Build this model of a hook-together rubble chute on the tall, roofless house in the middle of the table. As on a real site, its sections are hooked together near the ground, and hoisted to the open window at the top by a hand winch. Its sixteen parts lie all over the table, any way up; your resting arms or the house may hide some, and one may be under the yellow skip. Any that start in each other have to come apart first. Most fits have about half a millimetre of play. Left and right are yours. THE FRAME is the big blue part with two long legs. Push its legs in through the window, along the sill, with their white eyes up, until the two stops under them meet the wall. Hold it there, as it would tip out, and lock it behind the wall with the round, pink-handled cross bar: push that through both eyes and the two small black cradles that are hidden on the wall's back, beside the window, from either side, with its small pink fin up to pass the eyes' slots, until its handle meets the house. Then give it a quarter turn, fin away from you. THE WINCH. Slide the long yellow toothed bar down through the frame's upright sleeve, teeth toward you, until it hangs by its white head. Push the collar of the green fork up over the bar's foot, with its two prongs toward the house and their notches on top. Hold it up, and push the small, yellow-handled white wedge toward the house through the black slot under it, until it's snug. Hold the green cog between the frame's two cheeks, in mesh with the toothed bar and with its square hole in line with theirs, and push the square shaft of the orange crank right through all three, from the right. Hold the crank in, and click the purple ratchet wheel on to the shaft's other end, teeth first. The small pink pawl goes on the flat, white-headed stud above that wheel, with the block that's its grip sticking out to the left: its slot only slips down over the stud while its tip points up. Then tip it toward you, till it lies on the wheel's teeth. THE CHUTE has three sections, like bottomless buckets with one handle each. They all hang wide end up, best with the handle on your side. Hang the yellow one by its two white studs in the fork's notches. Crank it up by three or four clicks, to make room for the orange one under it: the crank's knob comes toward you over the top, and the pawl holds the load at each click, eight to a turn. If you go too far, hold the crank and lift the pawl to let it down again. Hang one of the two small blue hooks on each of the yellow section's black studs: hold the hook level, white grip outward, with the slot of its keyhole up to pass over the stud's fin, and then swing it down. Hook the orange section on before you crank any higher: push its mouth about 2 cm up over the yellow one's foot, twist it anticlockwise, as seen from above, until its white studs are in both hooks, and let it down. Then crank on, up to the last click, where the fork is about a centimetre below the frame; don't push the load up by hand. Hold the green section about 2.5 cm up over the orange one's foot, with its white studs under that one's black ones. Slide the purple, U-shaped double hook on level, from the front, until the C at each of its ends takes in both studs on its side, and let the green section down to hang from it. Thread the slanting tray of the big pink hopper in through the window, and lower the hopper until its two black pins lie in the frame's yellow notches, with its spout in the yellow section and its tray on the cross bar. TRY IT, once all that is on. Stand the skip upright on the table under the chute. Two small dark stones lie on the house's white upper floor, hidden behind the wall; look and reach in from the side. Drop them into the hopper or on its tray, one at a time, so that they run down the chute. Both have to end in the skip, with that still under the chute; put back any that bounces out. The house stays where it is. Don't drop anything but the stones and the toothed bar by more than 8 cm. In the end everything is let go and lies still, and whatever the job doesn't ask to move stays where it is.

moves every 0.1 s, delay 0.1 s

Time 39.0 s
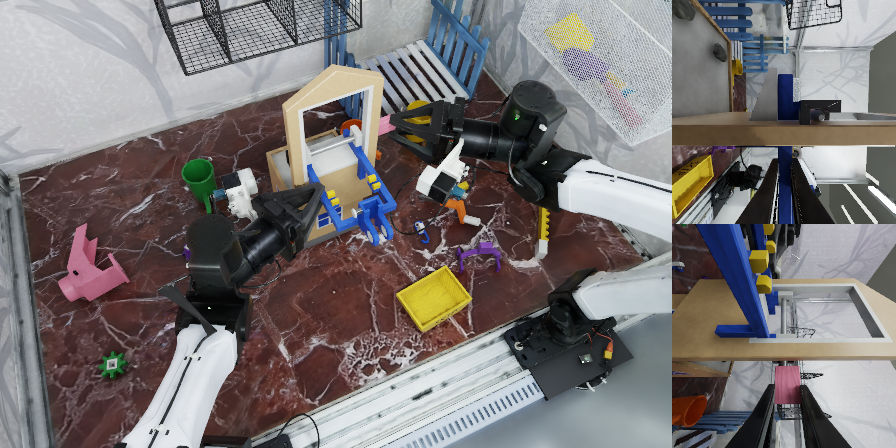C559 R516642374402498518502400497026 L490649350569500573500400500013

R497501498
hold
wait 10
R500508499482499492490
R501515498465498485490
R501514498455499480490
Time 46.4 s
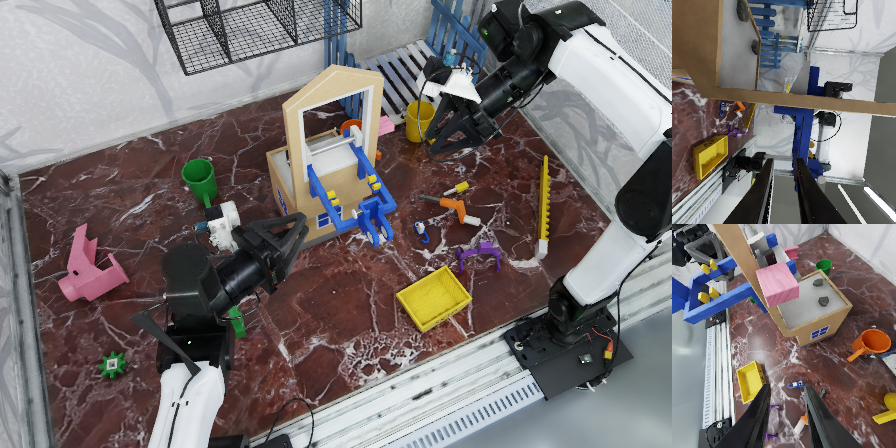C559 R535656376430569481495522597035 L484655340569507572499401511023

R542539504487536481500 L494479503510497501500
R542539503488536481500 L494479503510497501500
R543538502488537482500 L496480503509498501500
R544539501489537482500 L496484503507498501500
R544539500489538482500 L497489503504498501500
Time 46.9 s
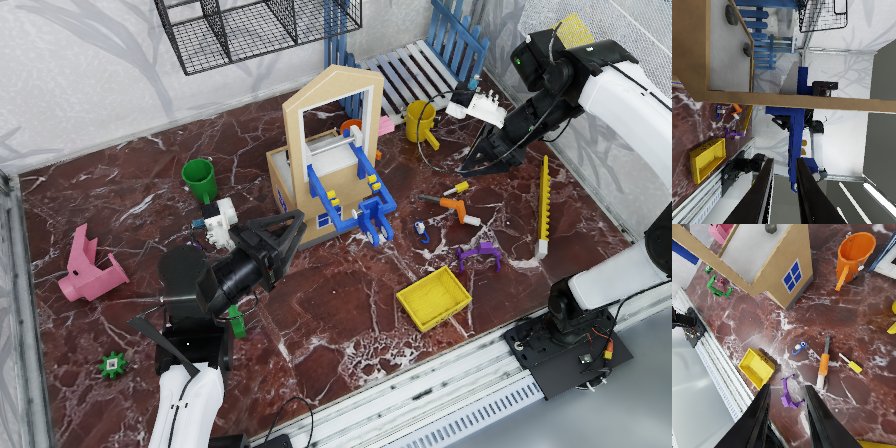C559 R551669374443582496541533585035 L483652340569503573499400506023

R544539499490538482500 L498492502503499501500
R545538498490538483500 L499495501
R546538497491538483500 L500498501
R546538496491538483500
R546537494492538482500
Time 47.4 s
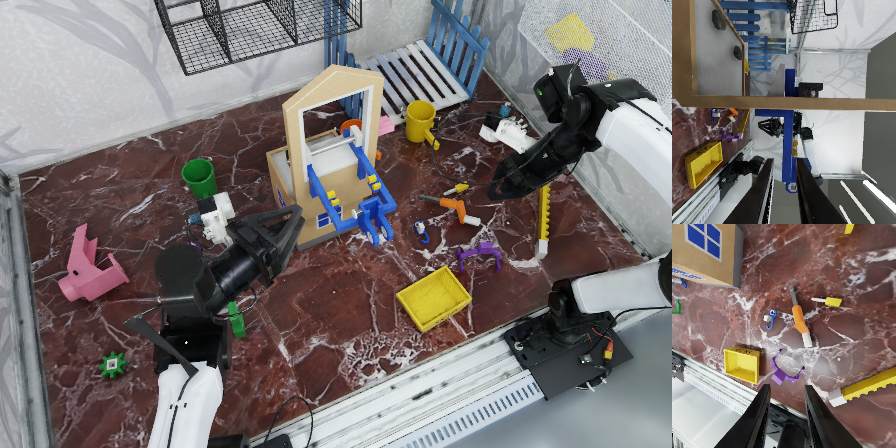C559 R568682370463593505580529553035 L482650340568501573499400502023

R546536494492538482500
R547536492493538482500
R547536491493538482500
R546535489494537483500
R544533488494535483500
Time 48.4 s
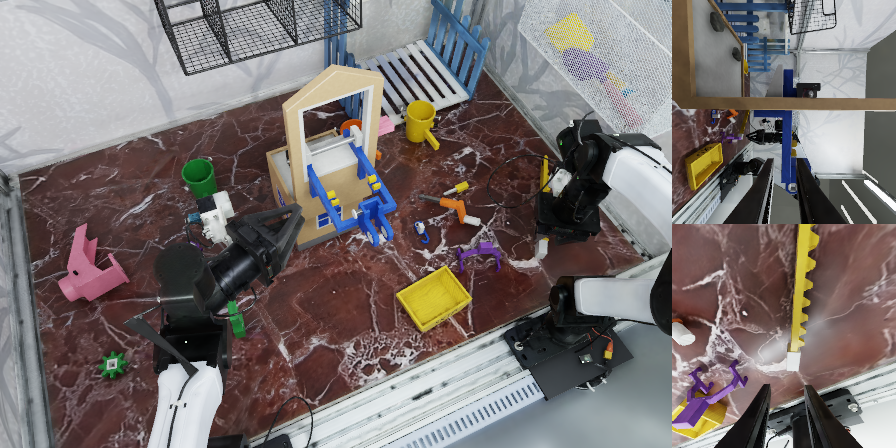C559 R594703360498600500598502481035 L482649340568501573500400501023

R506506500500503497500
R506506499499502497500
R505506499499502498500
R505505499
R503504500
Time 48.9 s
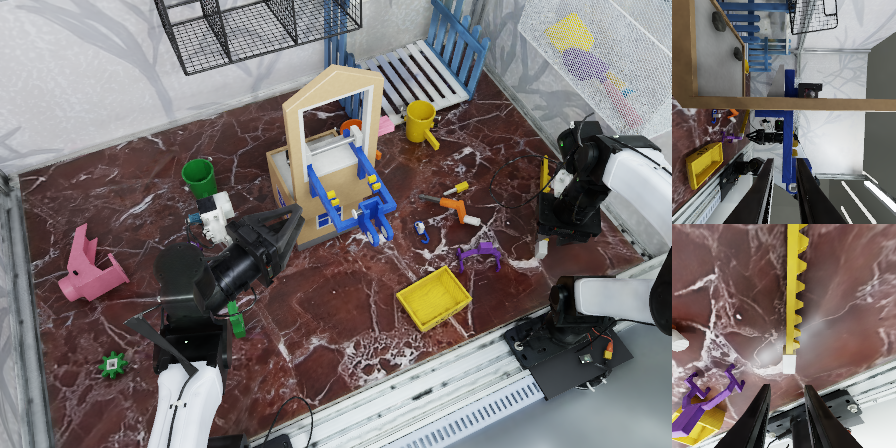C559 R596704360500600501598500478035 L482650341568502573500400502023

R502503500
hold
hold
hold
hold
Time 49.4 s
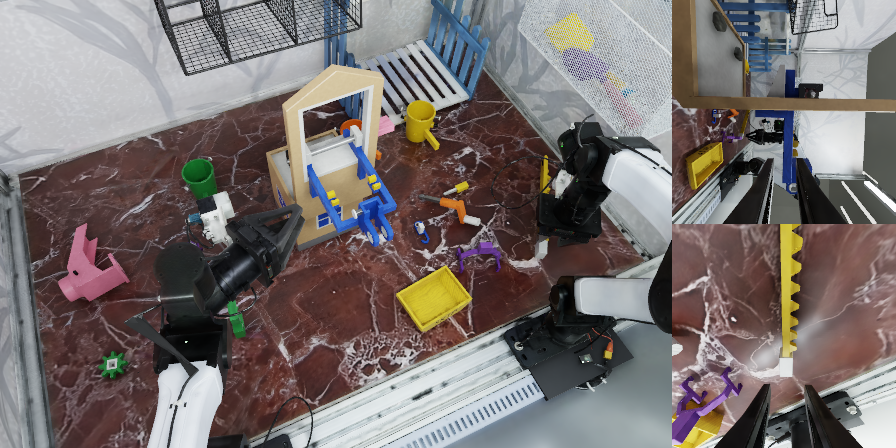C559 R596705360501600501597499477035 L482650341568502573500400502023

hold
R498503503501501501500
R497505506502503502500
R498511507502502502500
R499515507502501501500
R499519505
R498519505
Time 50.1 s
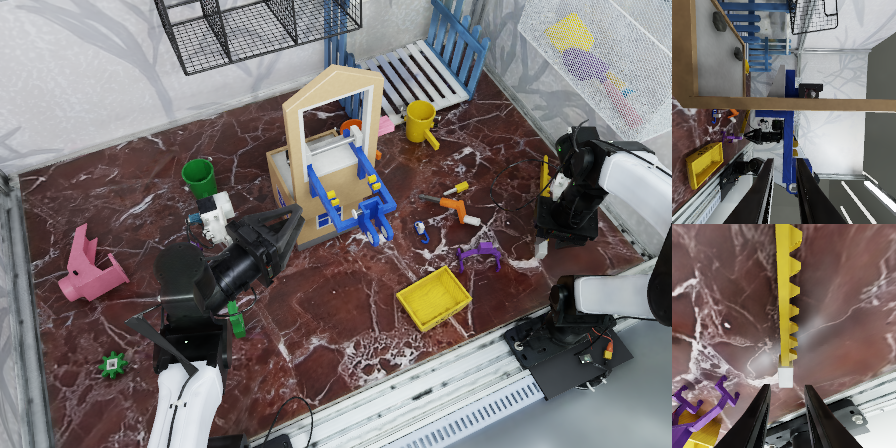C559 R597709360501600500597499476035 L482650341568502573500400502023

R498517504
R498514504502500501500
R498508502501500501500
R498504501500500501500
R498500501
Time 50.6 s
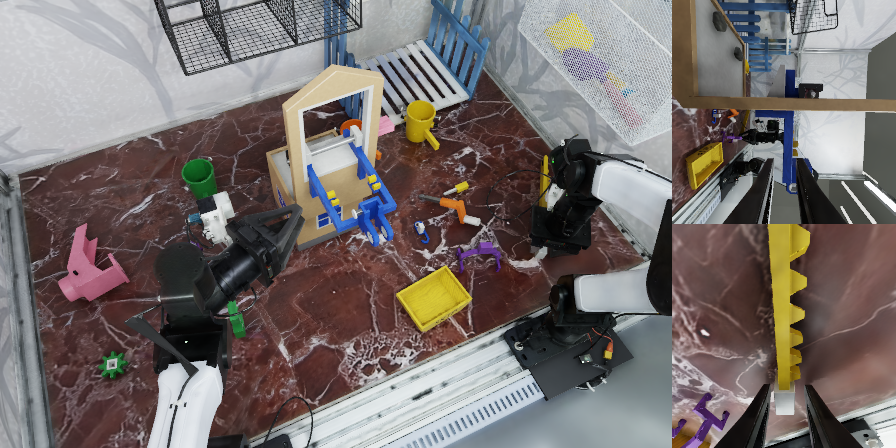C559 R597715360501600500597499476035 L482650341568502573500400502023

R498500500
R498500500
R498499500
R498499500500500501492
R498499501500500501492
R498499501500500501468
R498499501500500501472
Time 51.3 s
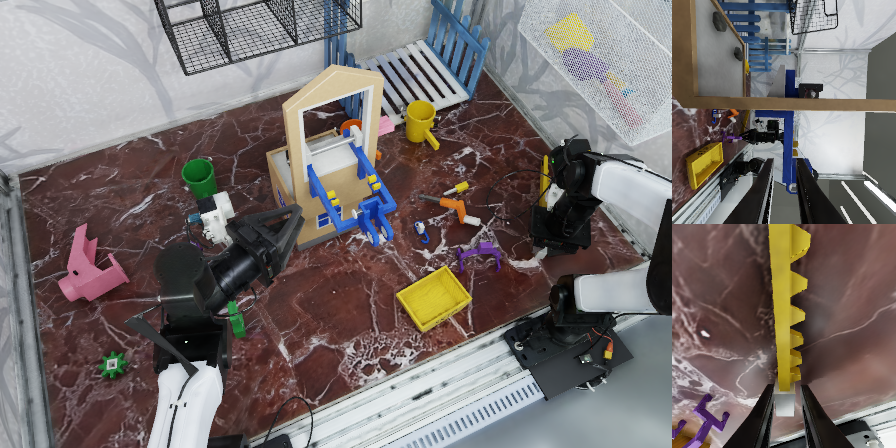C559 R597715360501600500597499476022 L482650341568502573500400502023

R498499501500500501485
R499499501500500501485
R499499501500500501485
R499491497498500501490
R499483493497500501490
R499476498499500500490
R500472504503500500490
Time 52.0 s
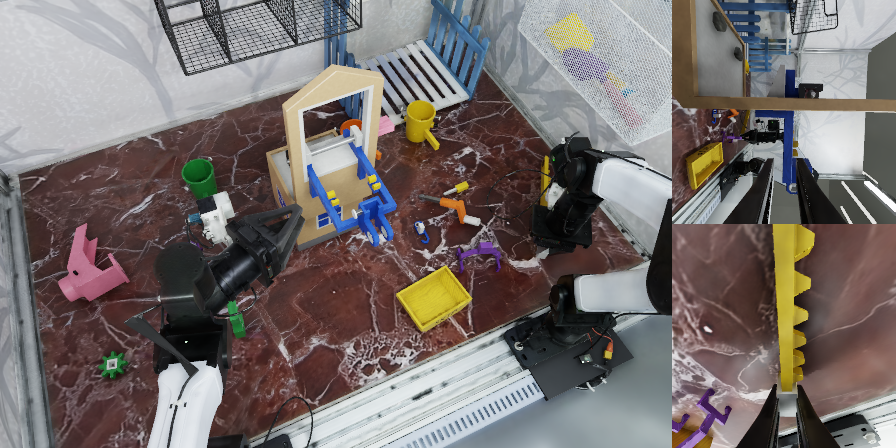C559 R596713359501600498597499476016 L482650341568502573500400502023

R500479504503500500490
R500487502
R500494499
R500495499
R500495501
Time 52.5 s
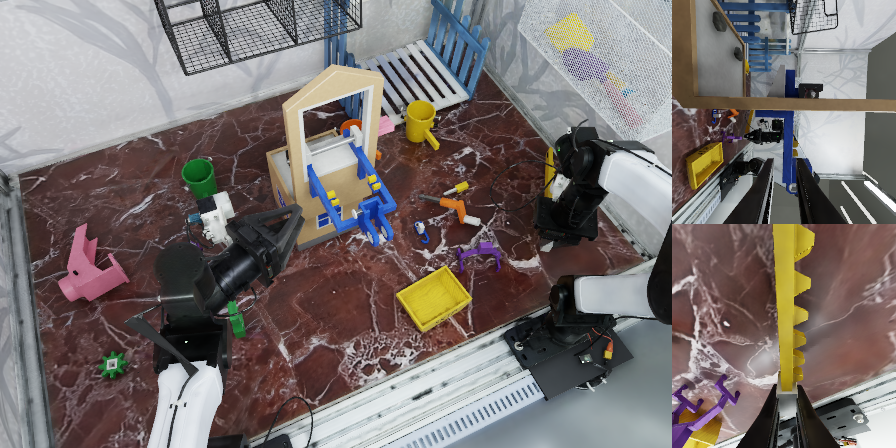C559 R596708360500600499597499476016 L482650341568502573500400502023

R500495502
R500496503
R500497503
R500498502
hold
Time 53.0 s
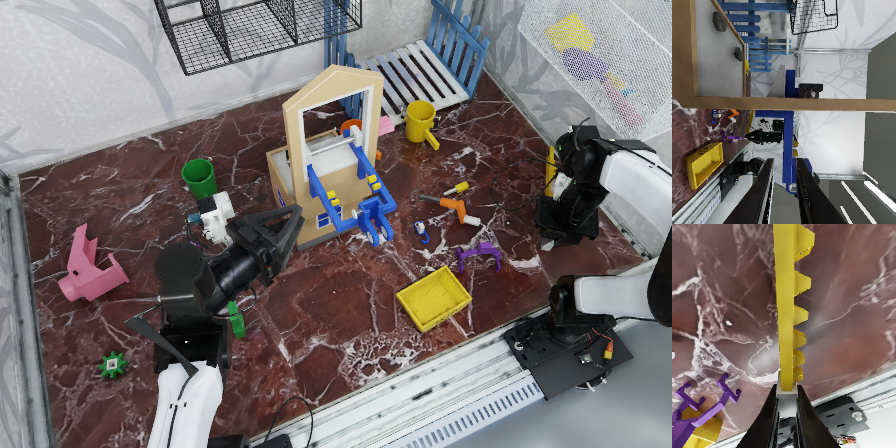C559 R596707360500600500597500476016 L482650341568502573500400502023

hold
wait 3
R494496513507492501490
R487492527514484503490
R479485539520475504490
R473479549526469504490
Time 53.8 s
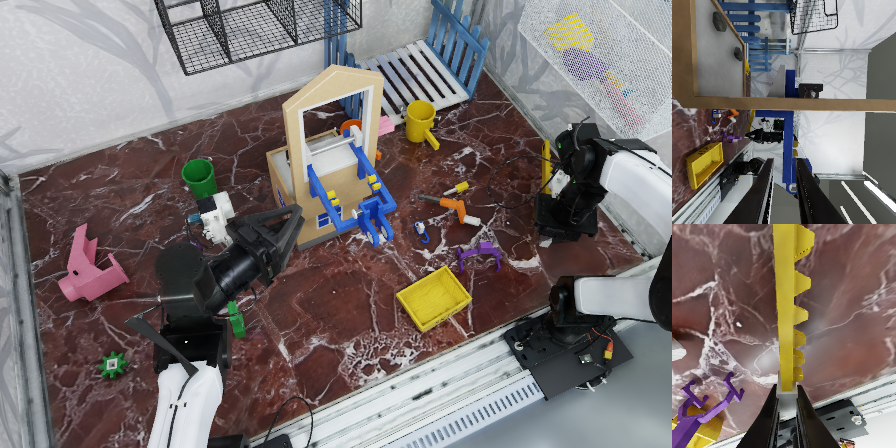C559 R595706363499600505598502482016 L482650341568502573500400502023

R469473551528466504490
R466470550529465503490
R464465547530465502490
R461462545531465502490
R459457541532466502490
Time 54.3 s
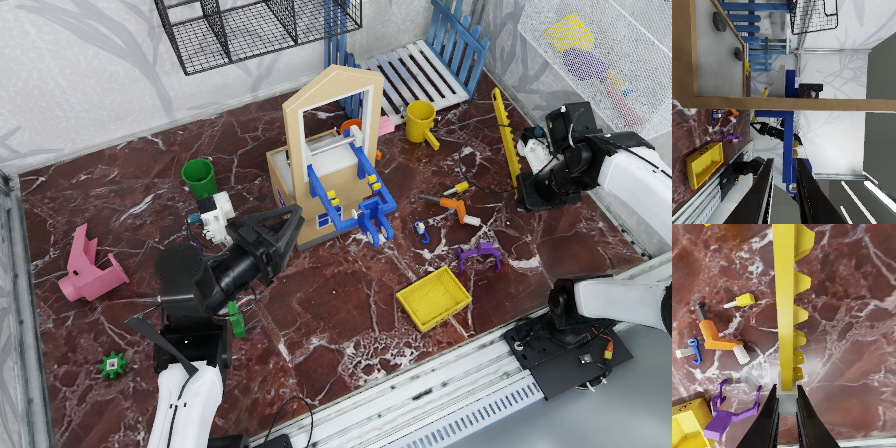C559 R583696377487594532597506523016 L482650341568502573500400502023

R457453539533467502490
R455448535534467502490
R454445532535467502490
R453441527537468502490
R452438523538469502490
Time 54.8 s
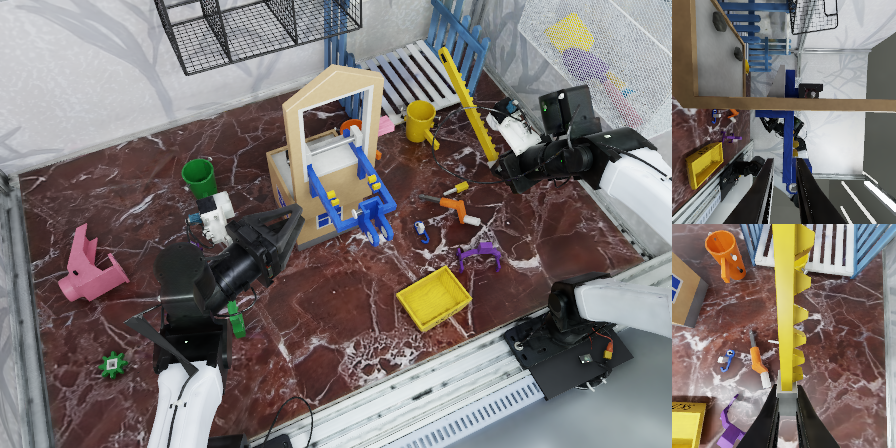C559 R568682387468579552581494558016 L482650341568502573500400502023

R452434517538470502490
R453429513539470502490
R454426508540471502490
R455424502541472503490
R457423495542473503490
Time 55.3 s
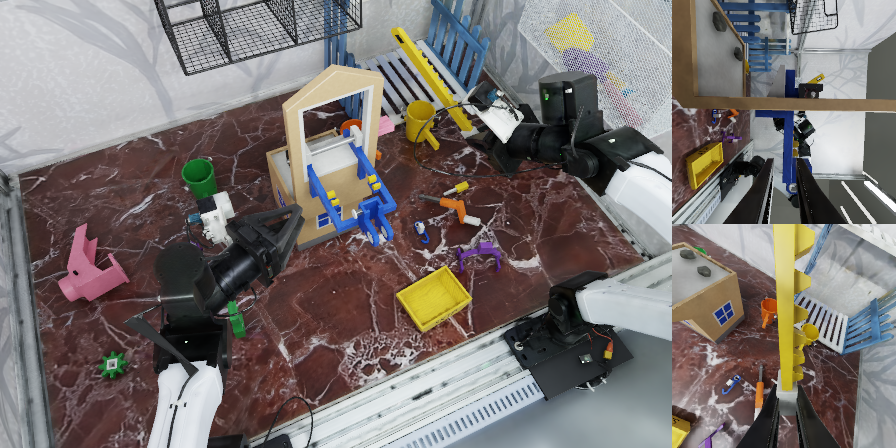C559 R553662389446557562556468577016 L482650341568502573500400502023

R458421490543473504490
R459423484543473504490 L500503500498500500500
R460425480543473504490 L500505499
R461431473543473504490 L507496497495503500519
R462434468542473505490 L513487495493505500519
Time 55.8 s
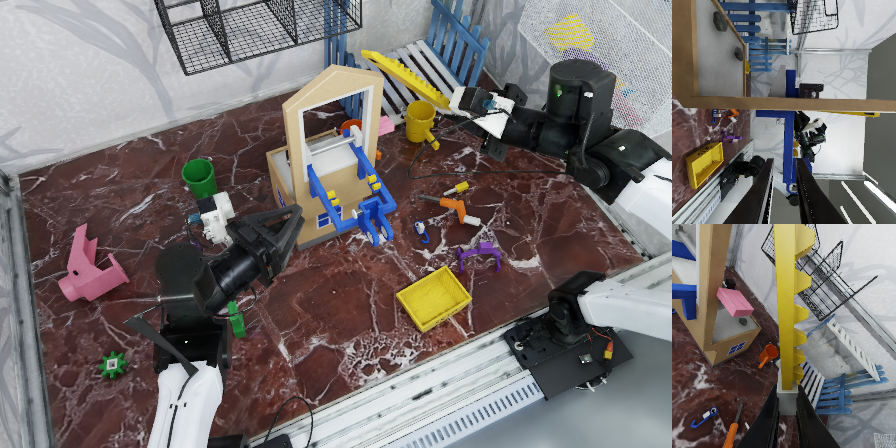C559 R538641382424530558531437572016 L482650341568502573500400503027

R462442462541472505490 L522472485493509501511
R461449457540471505490 L529464474494512501500
R462458452538470505490 L532467463494514502500
R462464448537469505490 L533474457493514503500
R465471446536470506490 L533480453492515503500
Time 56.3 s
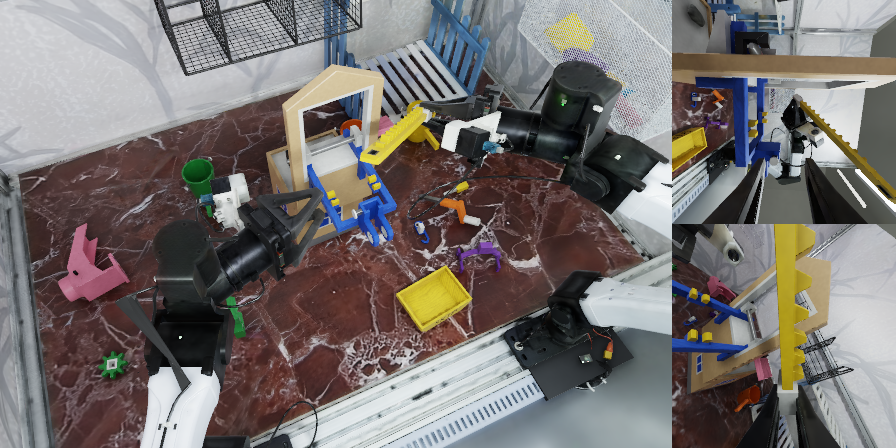C559 R524628366406509533509413549016 L491634334576503565501400504041

R468475445536470507490 L532482452492515504500
R474477445535472509490 L528481453493514504500
R478480445533473510490 L526481454494513504500
R483486454526478510490 L521483460496511503500
R487491463519483508490 L516484466498509502500
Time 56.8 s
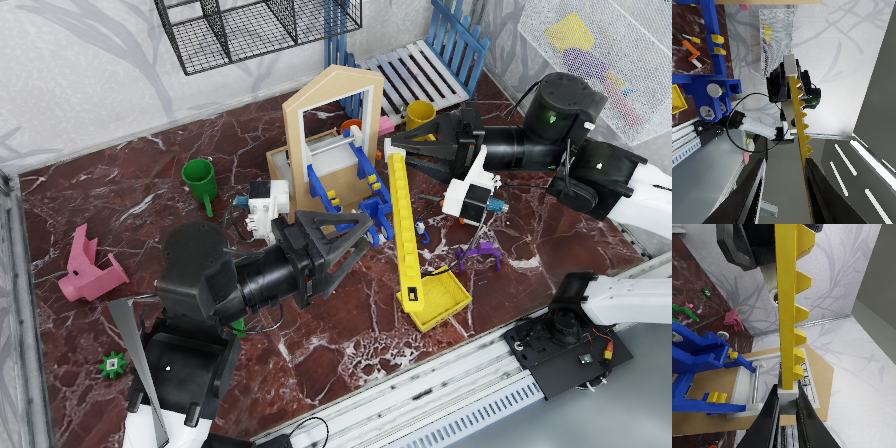C559 R513622344400499497501402517016 L505621315588506546504400506041

R492494479512490506490 L508494481498505502500
R495497490508495505490 L503500491
R497498498505498504490 L500506498
R497498499504499504490 L500507499
R497499500503499503490 L500505499
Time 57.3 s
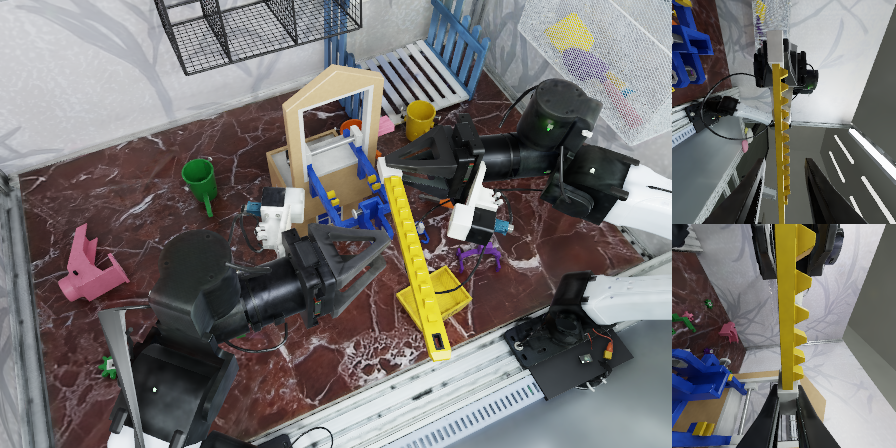C559 R511620337401496485503400507016 L508616308591507541505400506041

R496499500503499503490 L500504499
R497500500502500503490 L500503499
R498501500 L500502499
hold
R500498500
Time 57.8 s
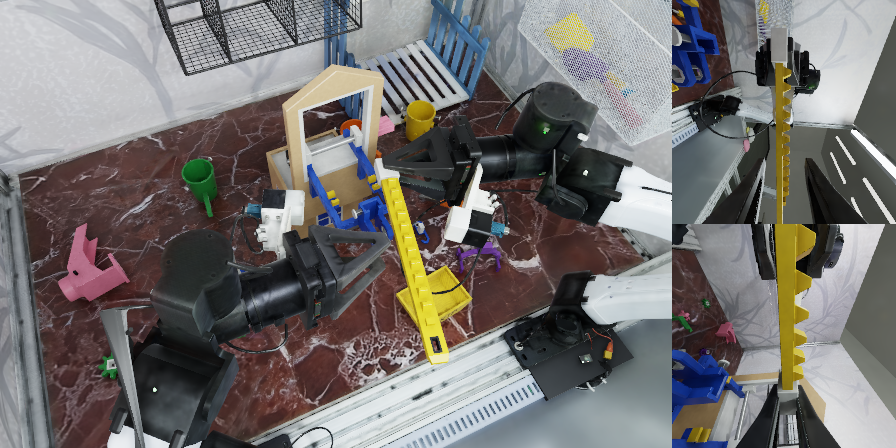C559 R510621337401494484505400505016 L508617308591508541506400507041

R500498501
hold
hold
hold
L502498504502499498500
L503497509503498497500
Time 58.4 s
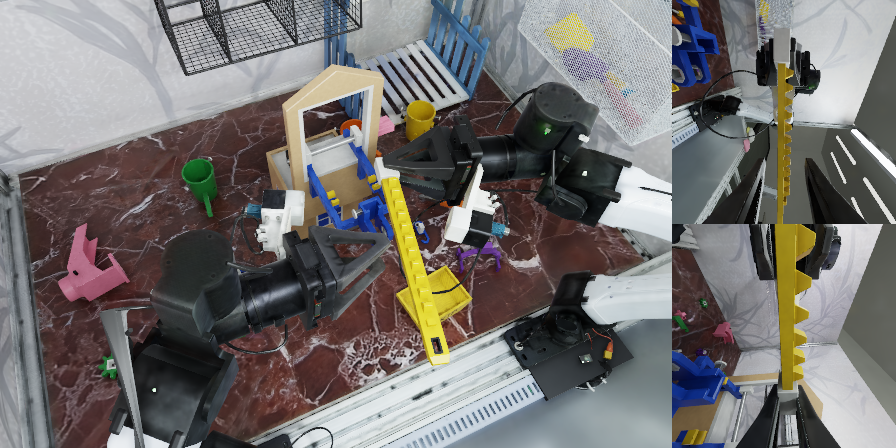C559 R510620337402493484507400504016 L508617308591508541506400506041

L508498512502497497500
L512500514501497498500
L516501514
L514502514499497498500
L511501513499497498500
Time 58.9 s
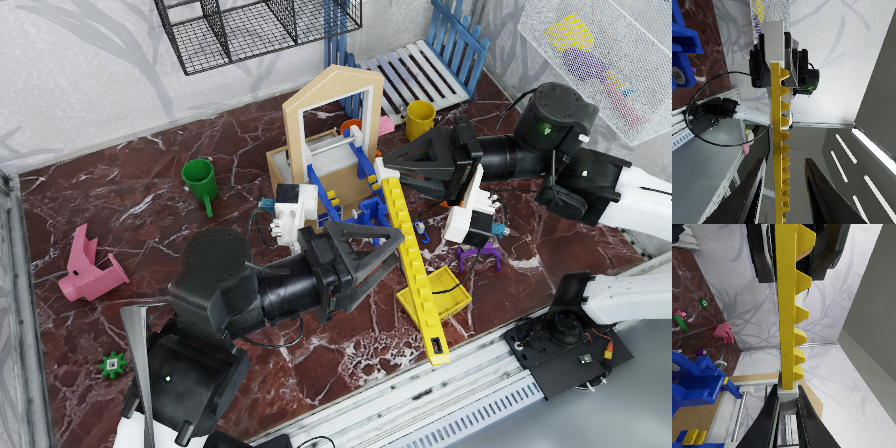C559 R510620337402493484507400504016 L512617310591507541506400504041

L508500511500498498500
L508500509
L508501507
L507501504499500499500
L504502503
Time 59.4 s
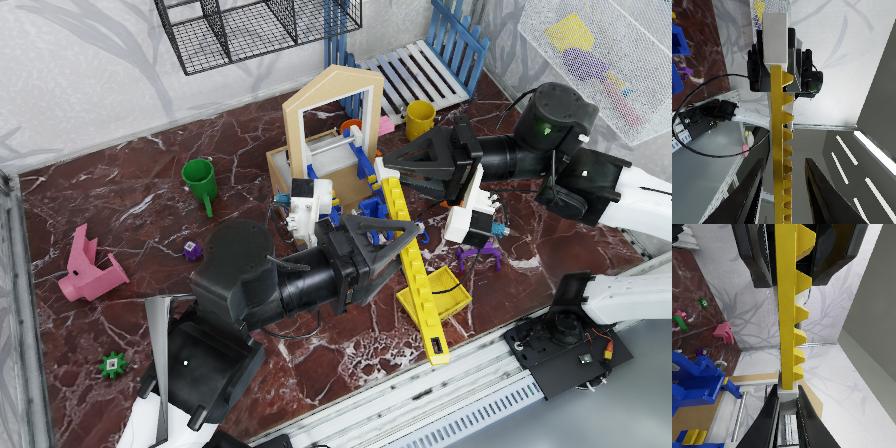C559 R510620337402493484507400504016 L516618312591507541506400504041

L501502504
L500501504
L500501503499500499493
L500501503499500499493
L500501503499500499489
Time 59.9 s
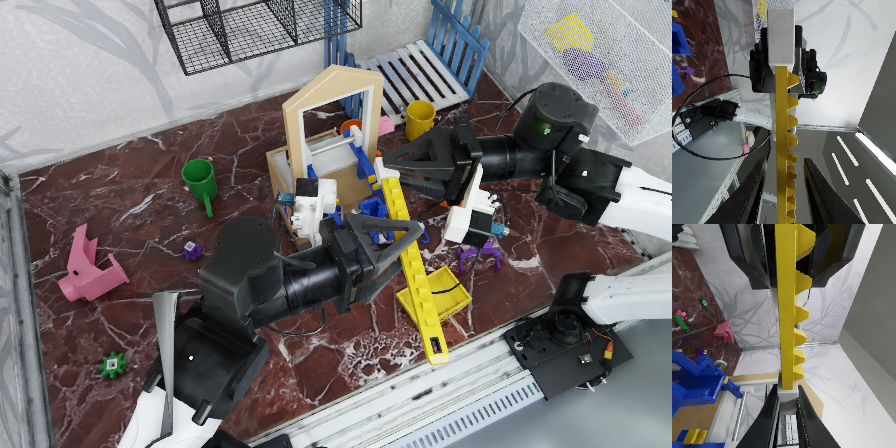C559 R510620337402493484506400504016 L517619313591508541506400505037

L500501503499500499492
L500500503499499499467
L499500503499499499471
L499501502499499499484
L499501502499500499484
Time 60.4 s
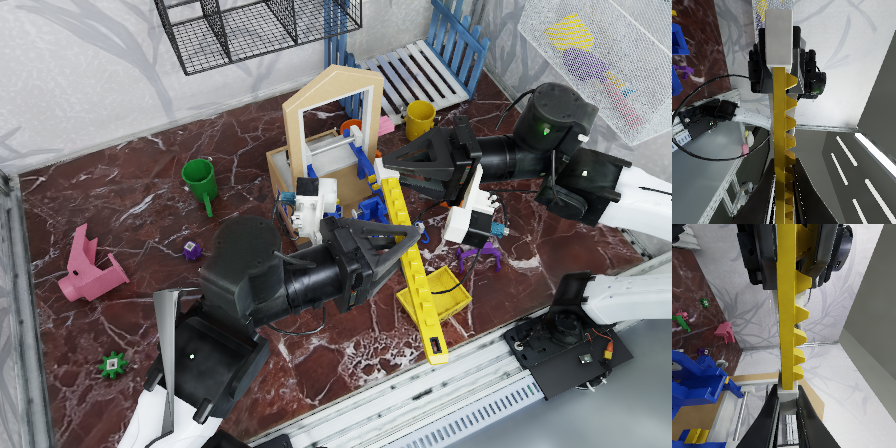C559 R510621337401494484506400505016 L517618313591508541506400505016

L499501502499500499484
R500498499
R500497499
R500497499
R500497499
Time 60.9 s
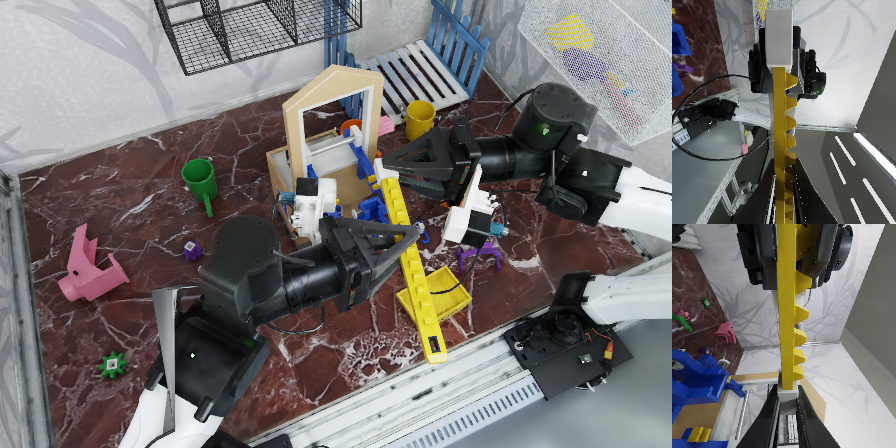C559 R510621337401494484505400505016 L516619313591507541505400506016

R501497499
R501497499
R501497499
R501497499
R501497499
R501497499
R500497499
R501497499
R501497499
R501498498501498500514
R501499497500498500514
R508500498500498499513
R514504499499498498500 L501499498
R513505499499498497500 L501499498
R514508499498498497500
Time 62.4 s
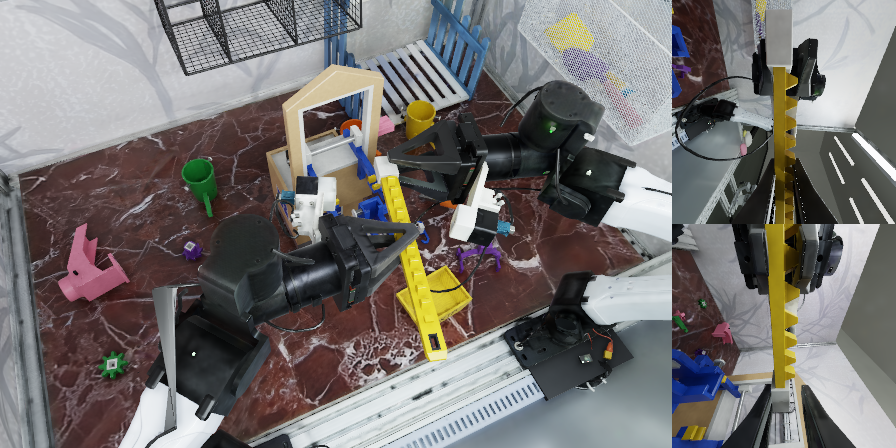C559 R511619337402492483507400504029 L517618314591506541504400506016

R513512499498498496500 L500504499
R514514500497498495500 L500504499
R509514499497498495500 L500504499
R506517501496499494500
R503521503496500493500 L500497499
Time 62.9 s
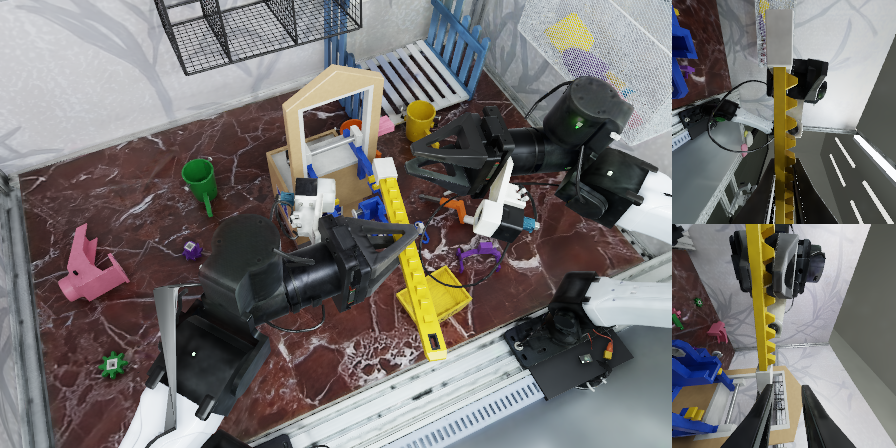C559 R518616337402489482511401501030 L516619314591508541505400507016

R505521506496501493500 L500496498
R506520506496501494500 L500496498
R506520506496501494500 L500496498
R502521504495500493500 L500496499
R500520502495500493500 L500496499
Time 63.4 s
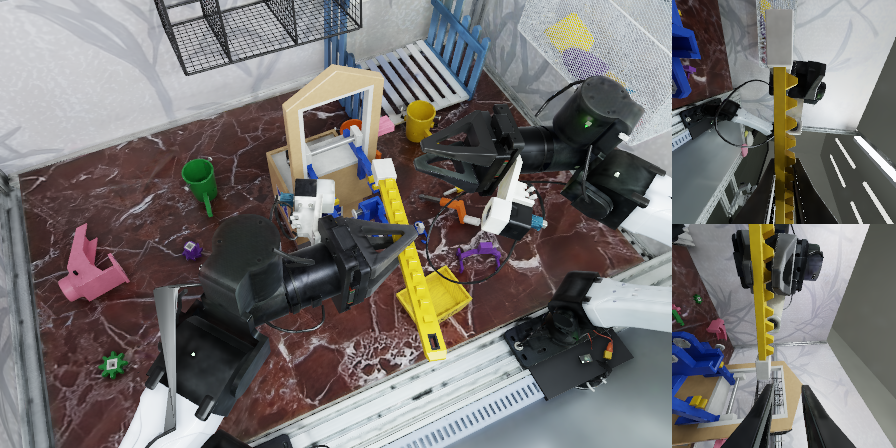C559 R521616338402488484512401500030 L516620314591508542505400508016

R498520502495500493500 L500497499
R498520502495500493500 L500497500
R497520502495500493500 L500497500
R497521503495500493500 L500497500
R498519502495500493500 L500497500
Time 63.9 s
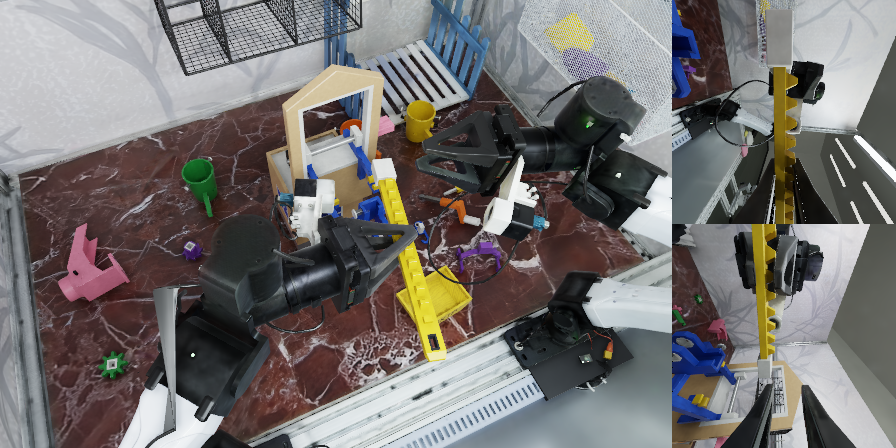C559 R521617338402489484511401501030 L516620314591508542505400508016

R498514502496500495500 L500497500
R499508501498500497500 L500498500
R500504501
hold
hold
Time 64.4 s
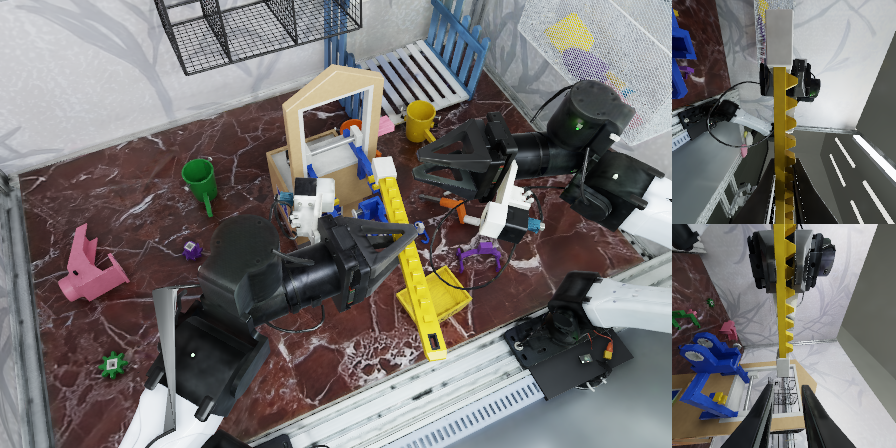C559 R520621339401494484506400505030 L516619314591507542505400507016

hold
hold
R501514501494502493500 L500493504512500503490
R502530502488505485500 L499486507524500505490
R506543501482508478500 L498480513535499508490
R509550501480510474500 L498477517541498509490
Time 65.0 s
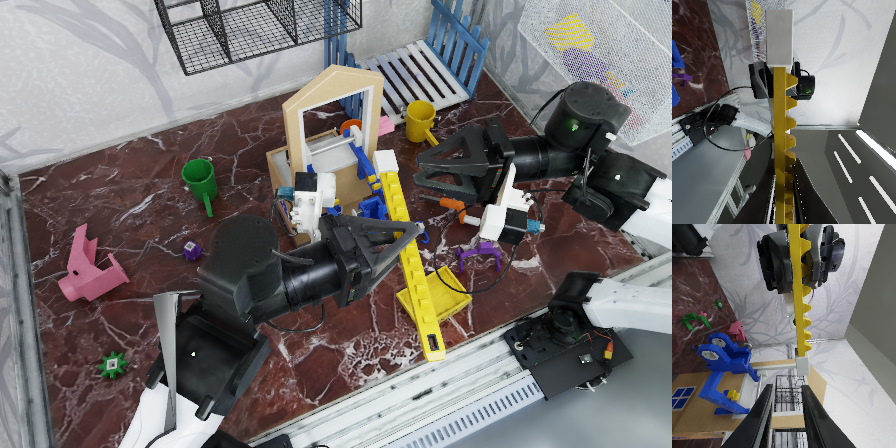C559 R521625339401500485498401511030 L516617315591505542507400496016

R512552499479510473500 L496475519544497510490
R514552497479510472500 L496474518545497510490
R515546496480510473500 L496473517546497511490
R516541494482509475500 L496473517546497511490
R513528495486507481500 L495473516546496511490
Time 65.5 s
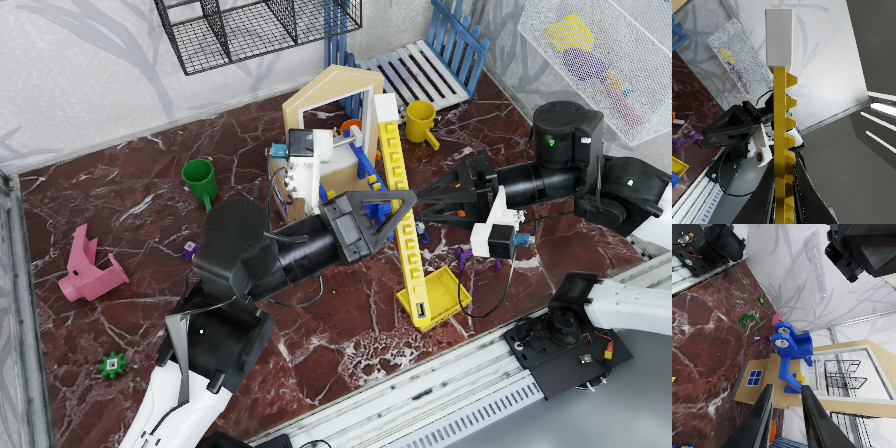C559 R525645338405530492469412535030 L515610322589494546520415452016

R509518496490505487500 L495475515545496511490
R505507497494504493500 L495475514545496511490
R502499498497502497500 L495475513545496511490
R501495499 L494476513545496511490
R500493500 L494478513545495512490
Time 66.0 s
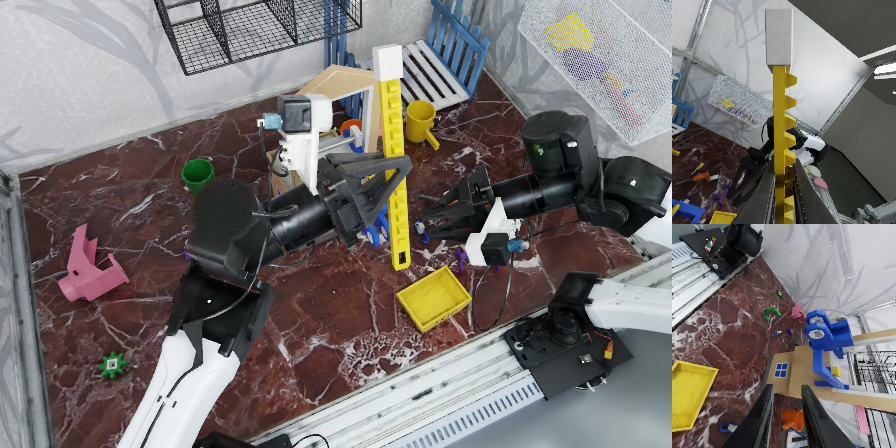C559 R528653336410543492458421545030 L513603329588483545532452419016

R499491500 L494479513543495511490
R499491500 L494481513541495511490
R499492500 L495496512528496508490
R500496500 L496511511516496506490
L497514507507498503490
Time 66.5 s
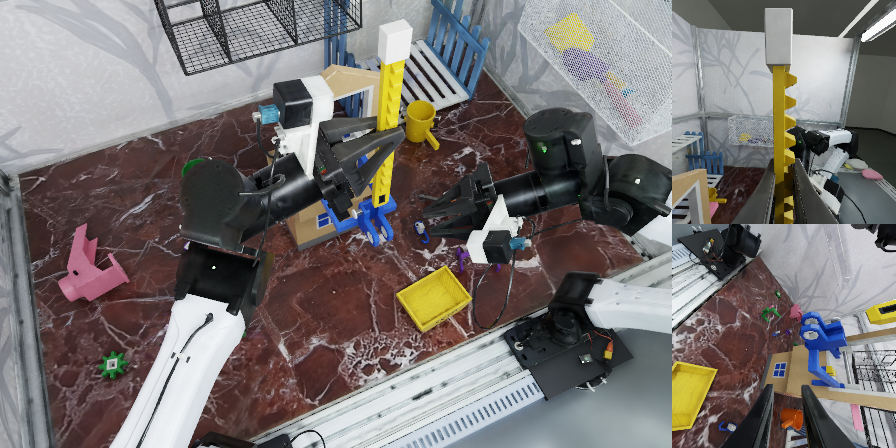C559 R528651336410543493459421545030 L511597333588473540540496409016

L498516507502498503490
L498513507
L499512507498499502490
L499513508497499502490
L499513508496499502490
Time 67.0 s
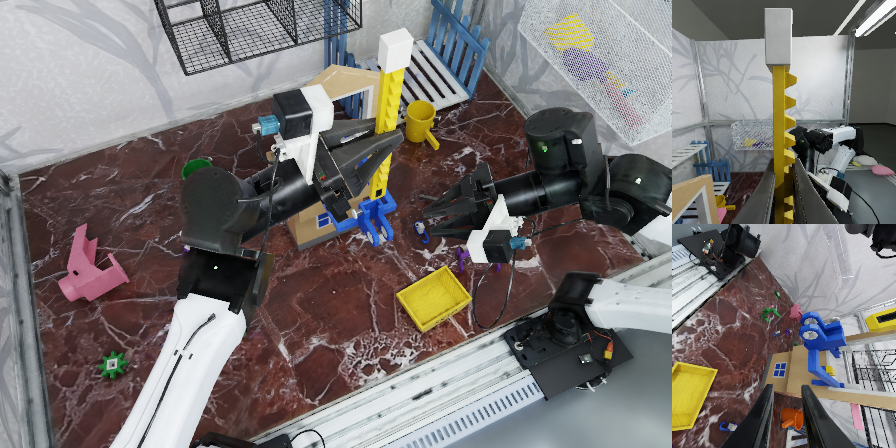C559 R528651336410543493459421546030 L511598333588471539541503409016

L500512508496499502490
L500510506496500501490
L500507504497500501490
L500505502
L500503501
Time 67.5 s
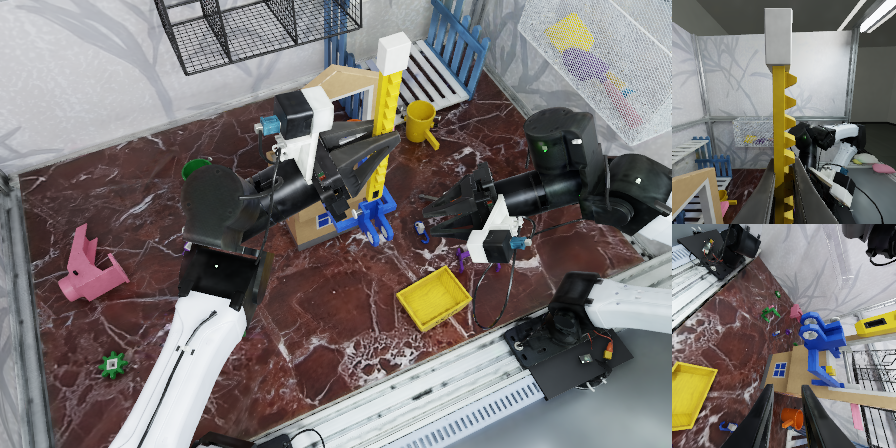C559 R528651336410543493459421546030 L511601335588473540542501409016

hold
hold
hold
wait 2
L499500500501499499490
L498500500
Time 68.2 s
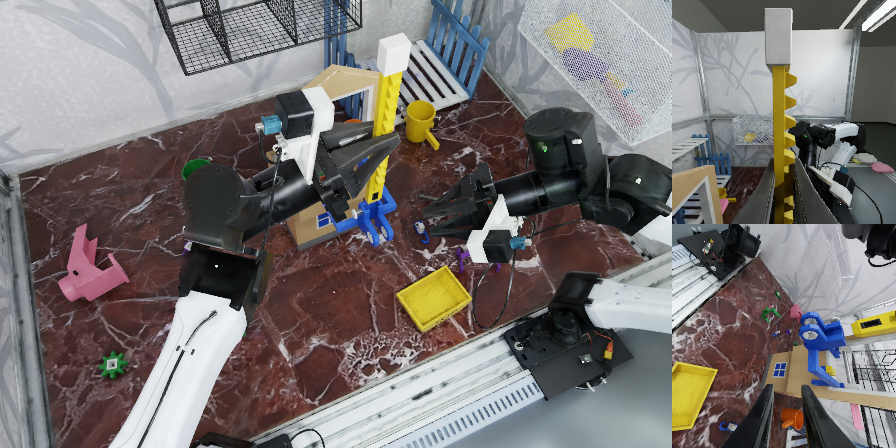C559 R528651336410543493459421546030 L511601335588474540542500409016

L498502501
L498501500
L498499499
L499497499
L499494498503499499490
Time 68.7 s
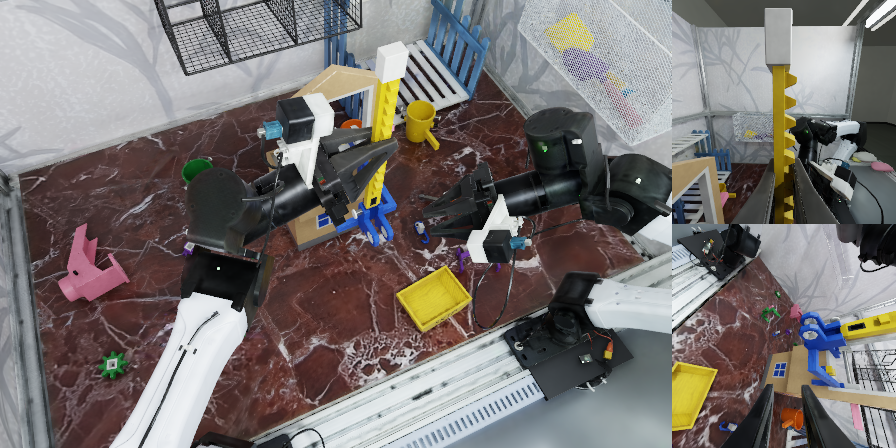C559 R528651336410543493459421546030 L510604336588475541542499409016

L499493498503499499490
L499493498
L499493498
L499494498
L499494498
L499494498
L499495499
L499496498
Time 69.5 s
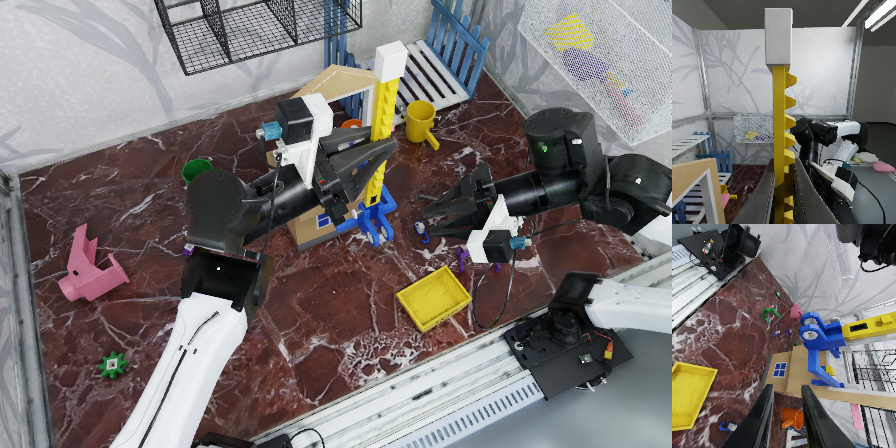C559 R528651336410543493459421546030 L510604336587474541543500409016

L500496498
L500497498
L500498499
hold
hold
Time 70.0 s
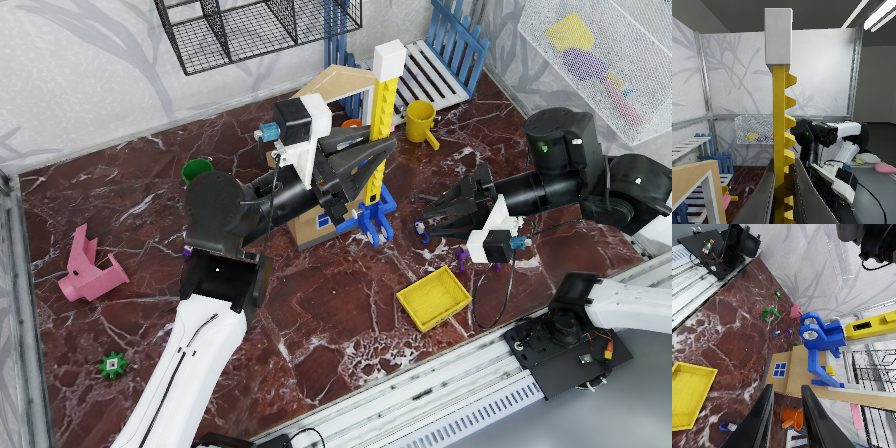C559 R528651336410543493459421546030 L510603335587474541543501410016

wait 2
L500500499
L500501500
L500502500
L500503499
L500504499
L500505500500501500490
L501507500
L501510500
L501514501
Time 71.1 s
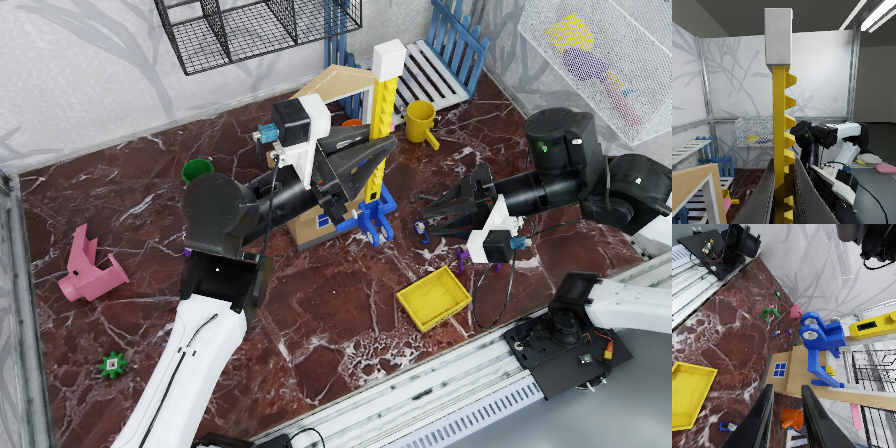C559 R528651336410543493459421545030 L510602335587472541543503410016

L501518503497500500490
L501516502496501501490
L501513502497501500490
L501510502
L501510502497501500490
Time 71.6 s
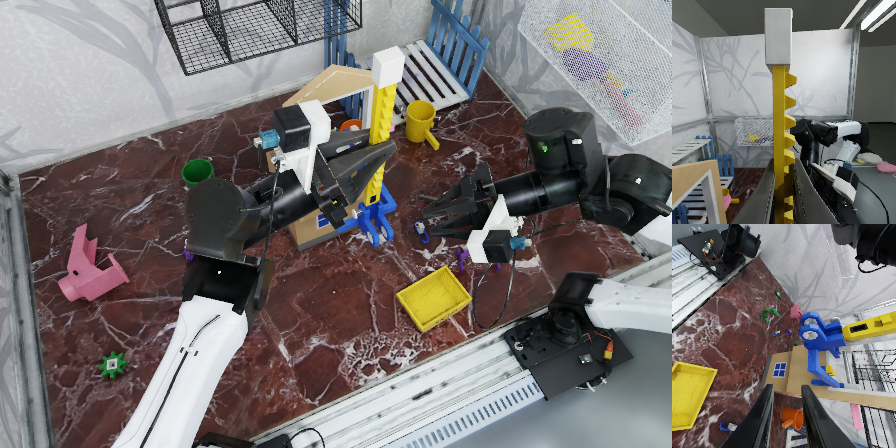C559 R528651336410543493459421545030 L510604335587472541543503410016

L501511503496500501490
L501511503496500501490
L501511503496500501490
L501508503496500501490
L501507502
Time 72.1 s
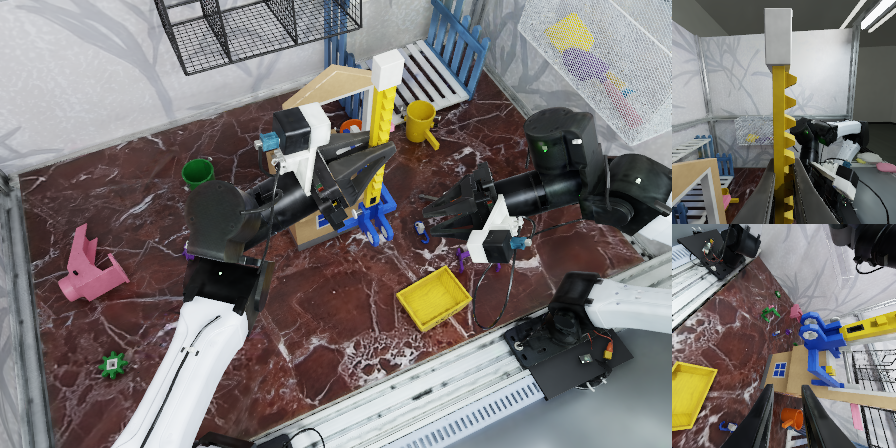C559 R528651336410543493459421545030 L510605335587472541543502410016

L500504502
L500503501
L500502501
L500502500
hold
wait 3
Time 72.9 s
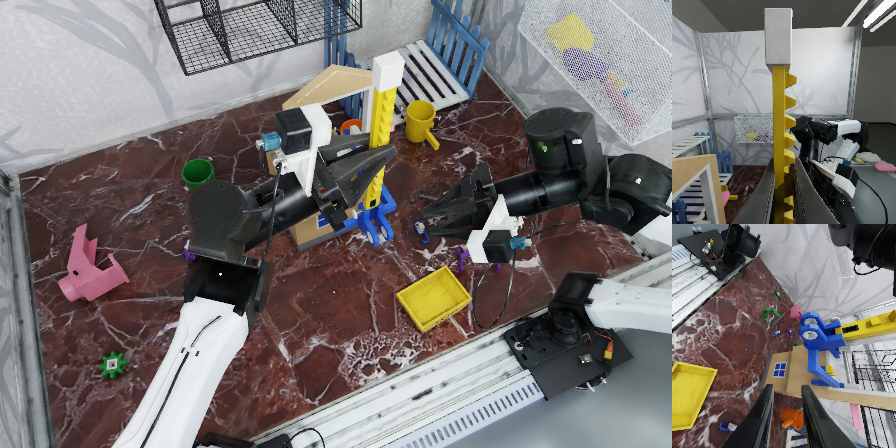C559 R528651336410543493459421545030 L510606335587473541543501410016

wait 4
L501504500500501500490
L501506499
L501509499501502499490
L500511499
L500503498502502499490
L500500498502502499490
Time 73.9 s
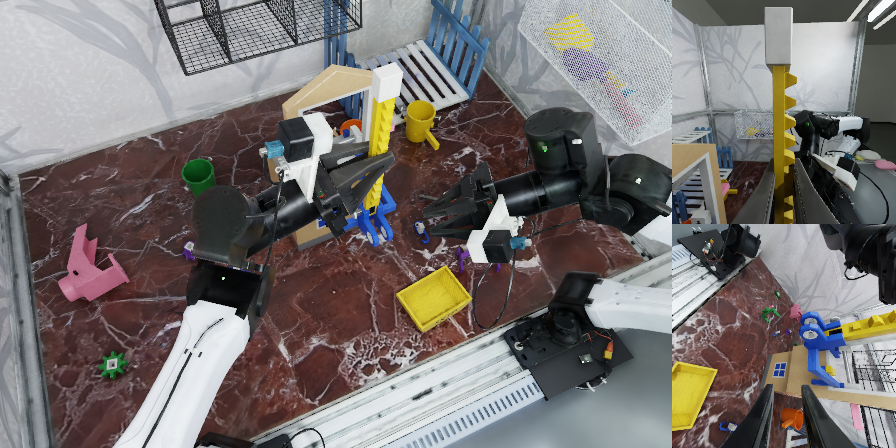C559 R528651336410543493459421545030 L510610336587475542544500410016

L500500498
L500503499
L500502499
hold
L500498499
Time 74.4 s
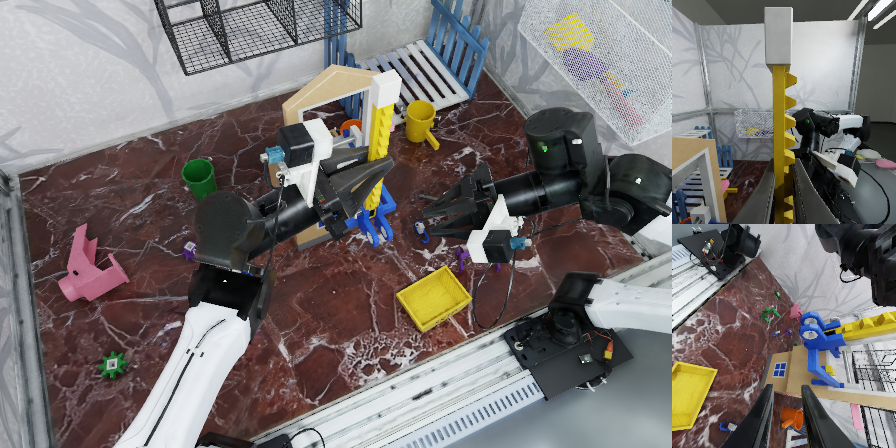C559 R528651336410543493459421545030 L510612336587475542544500410016

L500497499
L500497499
L500494498
L500494498
L500494498
